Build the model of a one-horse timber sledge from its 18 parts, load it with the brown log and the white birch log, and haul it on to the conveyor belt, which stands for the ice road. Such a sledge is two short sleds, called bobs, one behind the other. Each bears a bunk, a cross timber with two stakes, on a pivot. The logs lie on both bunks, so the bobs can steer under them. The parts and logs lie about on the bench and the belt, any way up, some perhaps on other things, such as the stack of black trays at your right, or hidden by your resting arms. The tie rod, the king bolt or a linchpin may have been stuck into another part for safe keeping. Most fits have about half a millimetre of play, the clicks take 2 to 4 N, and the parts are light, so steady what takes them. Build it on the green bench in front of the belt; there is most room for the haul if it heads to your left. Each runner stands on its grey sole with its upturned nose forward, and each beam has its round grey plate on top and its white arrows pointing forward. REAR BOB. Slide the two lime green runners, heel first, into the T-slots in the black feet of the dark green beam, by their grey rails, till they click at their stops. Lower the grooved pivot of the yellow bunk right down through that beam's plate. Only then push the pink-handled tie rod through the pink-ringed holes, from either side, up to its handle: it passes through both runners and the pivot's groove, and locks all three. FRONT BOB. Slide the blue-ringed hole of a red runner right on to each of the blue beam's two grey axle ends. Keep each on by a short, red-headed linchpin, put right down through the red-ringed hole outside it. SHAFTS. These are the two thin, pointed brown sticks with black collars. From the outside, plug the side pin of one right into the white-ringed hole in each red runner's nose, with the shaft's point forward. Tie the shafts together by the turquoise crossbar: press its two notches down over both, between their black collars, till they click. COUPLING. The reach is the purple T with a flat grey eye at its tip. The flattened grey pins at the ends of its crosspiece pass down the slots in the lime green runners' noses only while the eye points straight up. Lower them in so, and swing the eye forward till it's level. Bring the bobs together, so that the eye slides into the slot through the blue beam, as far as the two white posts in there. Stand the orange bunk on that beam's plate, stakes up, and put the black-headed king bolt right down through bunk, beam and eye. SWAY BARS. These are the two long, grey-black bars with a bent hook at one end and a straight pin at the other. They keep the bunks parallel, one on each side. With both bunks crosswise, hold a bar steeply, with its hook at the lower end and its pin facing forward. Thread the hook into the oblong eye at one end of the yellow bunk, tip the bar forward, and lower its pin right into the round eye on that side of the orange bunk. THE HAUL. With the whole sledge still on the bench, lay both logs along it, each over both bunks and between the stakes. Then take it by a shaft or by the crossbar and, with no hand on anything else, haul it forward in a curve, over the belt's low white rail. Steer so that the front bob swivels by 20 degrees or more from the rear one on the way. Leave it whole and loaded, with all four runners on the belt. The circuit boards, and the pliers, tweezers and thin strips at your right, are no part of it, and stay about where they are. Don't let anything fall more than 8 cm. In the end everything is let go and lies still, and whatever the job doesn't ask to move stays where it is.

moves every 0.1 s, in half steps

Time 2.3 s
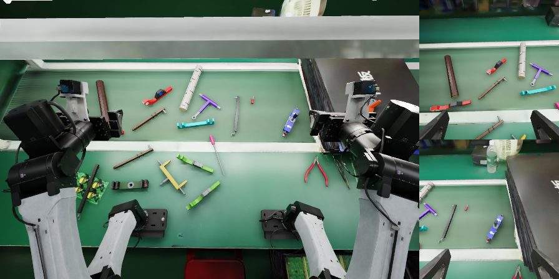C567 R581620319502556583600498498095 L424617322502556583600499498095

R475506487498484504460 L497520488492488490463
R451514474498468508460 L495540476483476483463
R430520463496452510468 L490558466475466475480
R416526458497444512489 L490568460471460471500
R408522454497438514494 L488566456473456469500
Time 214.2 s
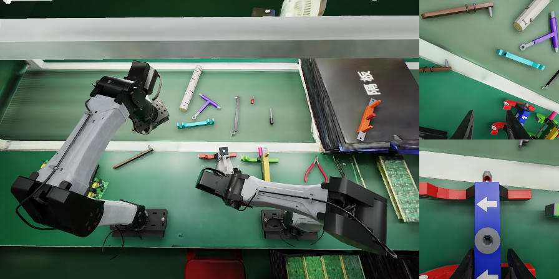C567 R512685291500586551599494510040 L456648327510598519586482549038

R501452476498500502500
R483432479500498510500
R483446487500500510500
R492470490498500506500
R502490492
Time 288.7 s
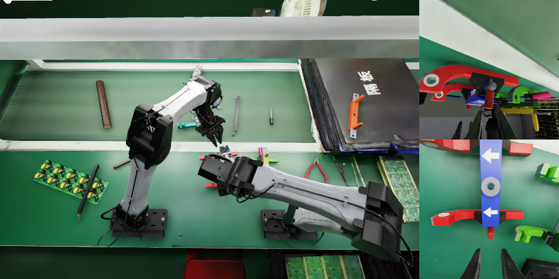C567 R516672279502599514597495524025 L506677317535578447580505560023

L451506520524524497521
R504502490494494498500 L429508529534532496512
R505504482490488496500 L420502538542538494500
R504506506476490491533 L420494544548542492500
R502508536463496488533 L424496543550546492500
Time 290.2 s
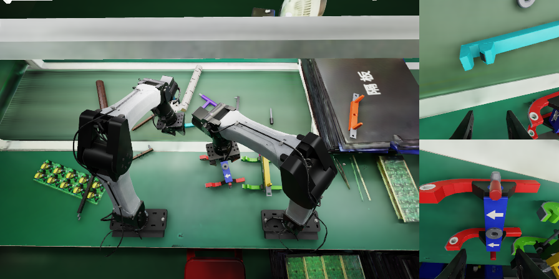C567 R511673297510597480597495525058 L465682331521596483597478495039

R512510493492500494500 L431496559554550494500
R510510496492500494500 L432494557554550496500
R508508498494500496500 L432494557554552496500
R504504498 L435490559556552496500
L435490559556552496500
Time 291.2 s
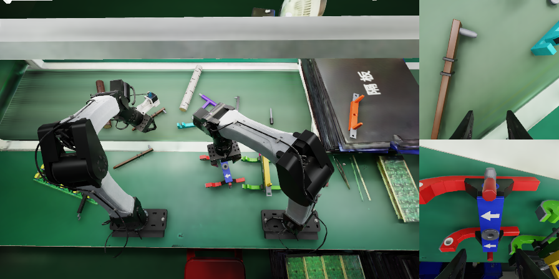C567 R512674296513596476597493525058 L435684343529594516579486441039

L454482546550546492500
L468486539542540494500
L477492533534532494500
L483498529526524495500
L483502527520516495500
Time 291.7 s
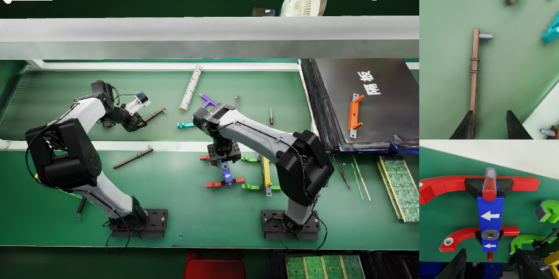C567 R512674296513596476597493525058 L427683347534590527568495427039

L485502525518512495500
L487498527516510497500
L487496529516508497500
L485496529516506497500
L483494531516506495500
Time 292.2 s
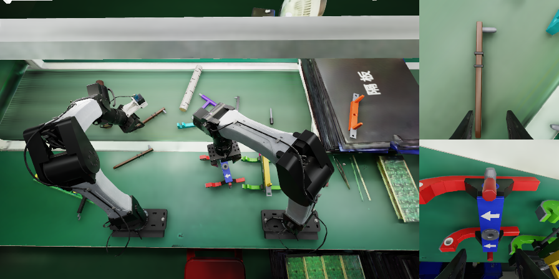C567 R512674296513596476597493525058 L423684347536589528566497425039

L487492531516506495500
L493492528514504497500
L499492526514504497500
L501492524512504497500
L503492524512504497500
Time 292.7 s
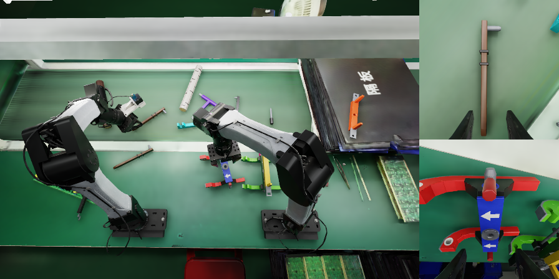C567 R512674296513596476597493525058 L422684348536588529565498424039

L503492524512504497500
L501494520510502498500
L501496516508502498500
L500498510
L500498506
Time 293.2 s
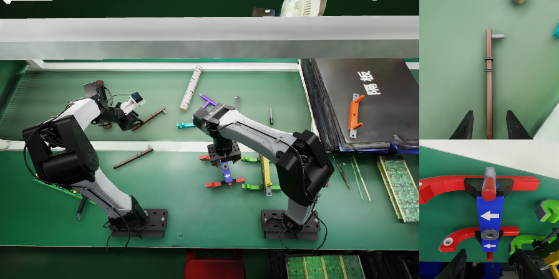C567 R512675296513596476597493525058 L422683350538586533564501423039

hold
hold
hold
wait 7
R496516502502500502488 L502516506500498500489
R492530502504500504488 L505528512502498502489
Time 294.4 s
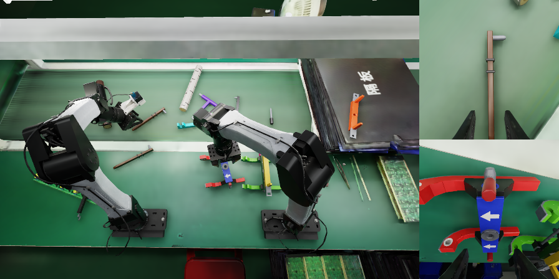C567 R513675296513596476597494525050 L422684351538586534564502423032

R490538504504500506493 L507534516502498502493
R490536504504500504500 L511536512
R492530506 L512536503
R494526504 L514534497496500500500
R498524500 L514532495
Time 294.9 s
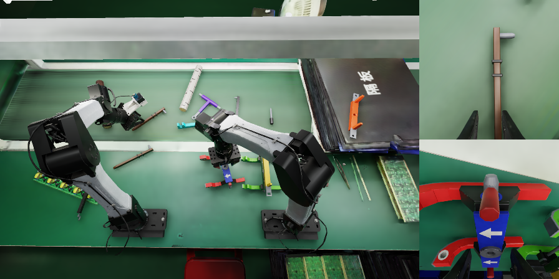C567 R513681296511597478597495525047 L422689354538586535565503424029

R498522498500500500500 L514528495
R500522498 L514528495
R500520498498500498500 L516528493494500500500
R500518498 L514526491494500500500
R498514498 L512520491
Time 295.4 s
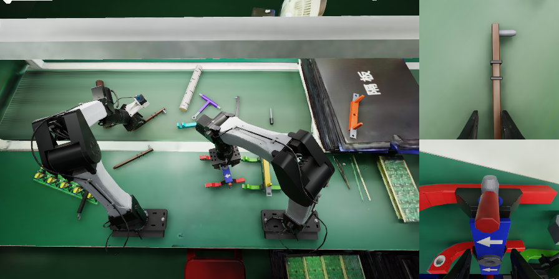C567 R513683296511597478597495525047 L423692354538586534564502423029

R498512498 L508514492
R500512498 L508512492
R500512498 L510512492
R500512498 L510512492
R500512498 L508510492
